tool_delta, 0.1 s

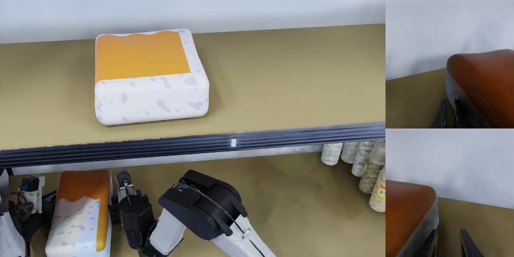R -194 816 798, -35 9 93, 93 -2 36, 30. L -368 816 779, 32 10 94, 95 -6 -32, 11. Camera 868, 0 61 80, 100 1 0

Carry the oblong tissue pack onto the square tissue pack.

R531479488505505505501 L523527490485505504499
